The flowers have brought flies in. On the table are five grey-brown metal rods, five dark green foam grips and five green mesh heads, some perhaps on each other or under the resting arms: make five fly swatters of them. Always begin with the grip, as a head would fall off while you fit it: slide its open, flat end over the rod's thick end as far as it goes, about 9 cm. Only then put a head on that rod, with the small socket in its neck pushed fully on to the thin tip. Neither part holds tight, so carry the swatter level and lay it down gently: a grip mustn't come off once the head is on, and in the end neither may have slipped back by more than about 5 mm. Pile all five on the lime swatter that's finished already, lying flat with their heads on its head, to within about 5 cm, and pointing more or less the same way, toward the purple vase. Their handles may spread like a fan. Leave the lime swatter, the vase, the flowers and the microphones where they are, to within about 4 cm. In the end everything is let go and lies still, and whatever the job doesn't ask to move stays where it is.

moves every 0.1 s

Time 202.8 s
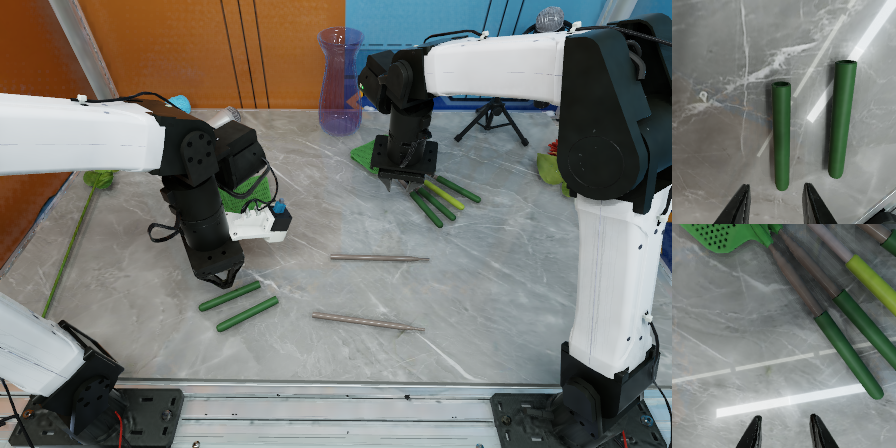C547 R528617383505598521598500479030 L456622336499600499545499411031

R508492463503545497500
R509495462503545497500
R510496461503546496500
R510496461503545496500
R509496461503545496500
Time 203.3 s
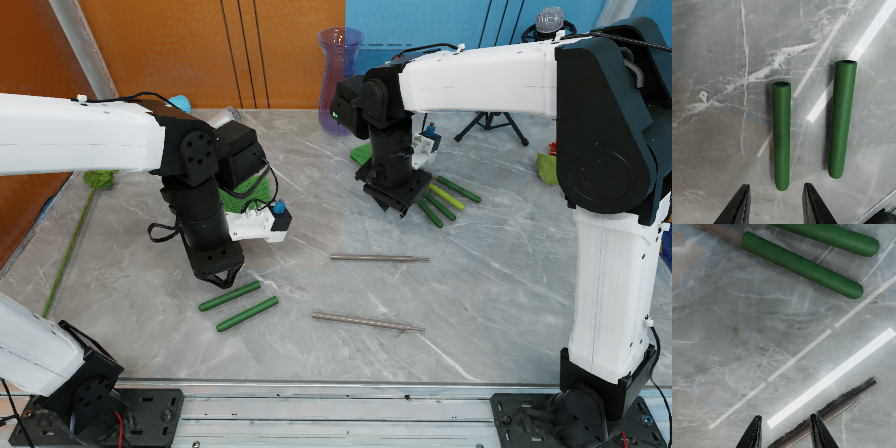C547 R524619369516598513571498430030 L456622336499600499545499411031

R511496462503543496500
R511495464503540496500
R512494470503533496500
R512493475503527496500
R512492482502518497500
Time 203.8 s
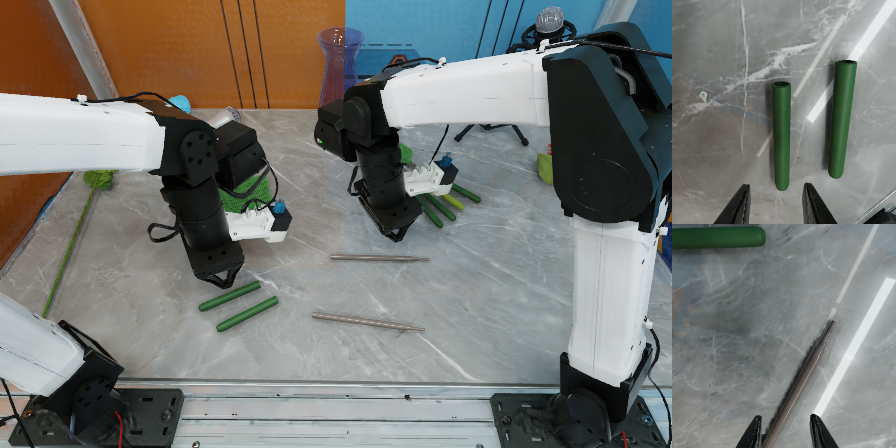C547 R523620359522597507537498407030 L456622336499600499545499411031

R513492487501511497500
R513491490501506497500
R512491491500503497500
R512492491500501497500
R512492491500500497500
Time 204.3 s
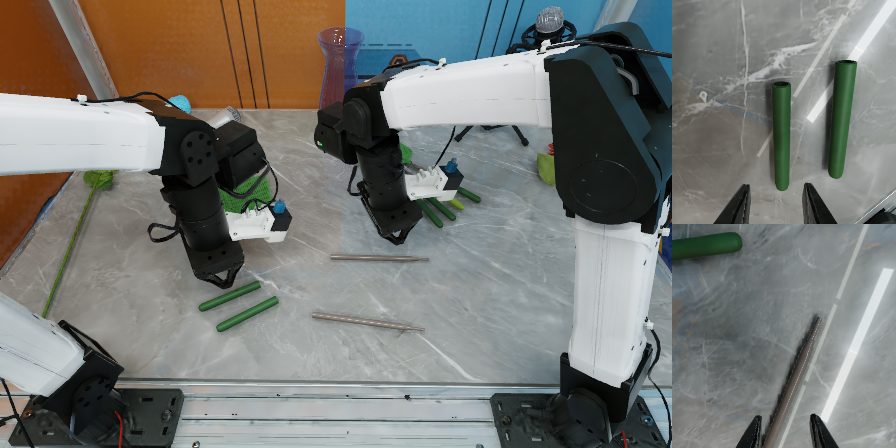C547 R524620358522597506530499405030 L456622336499600499545499411031

R510492493
R507495497
R504498499
R503501501
R502501501
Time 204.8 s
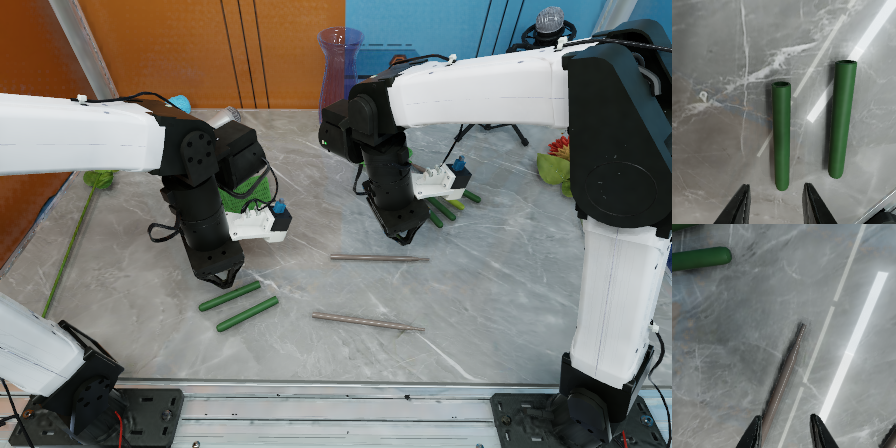C547 R526618355524597505530498405030 L456622336499600499545499411031

R501501501
hold
hold
hold
R501512502 L510508505
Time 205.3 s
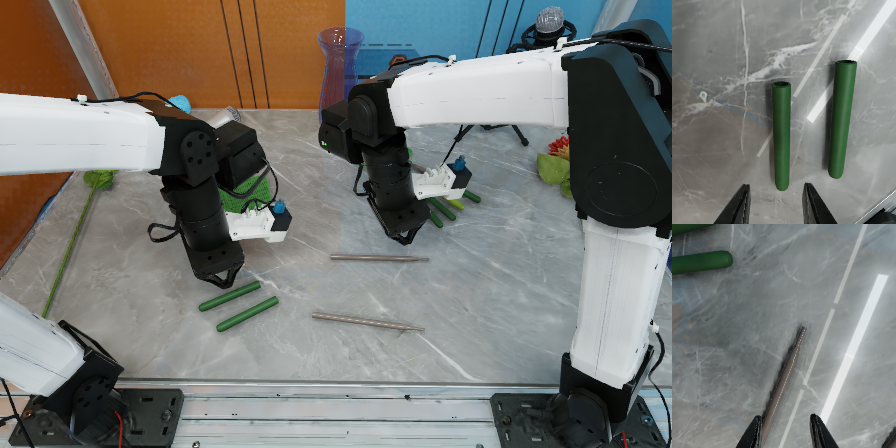C547 R526618356525597506531498405030 L456622336499600499545499411031

R503524503500501500500 L519515509
R503536504 L525528513
R500543507501502502500 L527535516
R497538509501502502500 L521530515
R496532510 L514523512502498499500
